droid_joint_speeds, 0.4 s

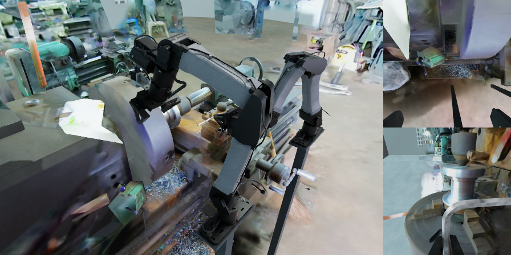R joints 70 109 49 37 70 112, 286 12 1215, 99 -4 -15, -15 1 -99, 9. L joints 12 77 99 -85 6 12, 275 356 1385, 44 0 -90, -1 -100 -1, 92. Camera -275 763 1787, 57 -60 -56, -73 -68 0

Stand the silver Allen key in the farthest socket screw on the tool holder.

[0.00, 0.10, 0.01, -0.01, 0.00, -0.01, 1.00, 0.00, 0.00, 0.00, 0.00, 0.00, 0.00, 0.00]
